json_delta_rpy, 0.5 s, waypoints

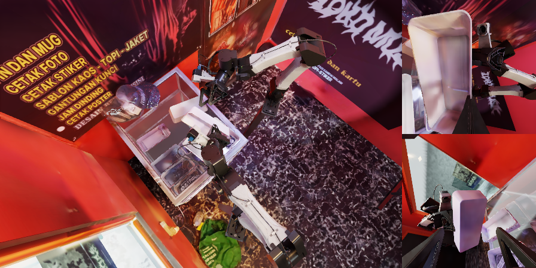R 297 -51 249, 21 97 -10, 47 -18 -86, 91. L 232 36 253, 30 -90 -31, -42 -41 81, 2. Camera 196 300 1022, 9 -27 -96, -94 -33 0

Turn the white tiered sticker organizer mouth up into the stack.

{"right": {"position": {"x": 59.3, "y": -28.8, "z": -39.4}, "rotation": {"roll": -34.4, "pitch": -10.9, "yaw": 4.6}, "grip": 1.00}, "left": {"position": {"x": 3.4, "y": 10.6, "z": -23.1}, "rotation": {"roll": 29.5, "pitch": -4.1, "yaw": 5.1}, "grip": 0.00}}
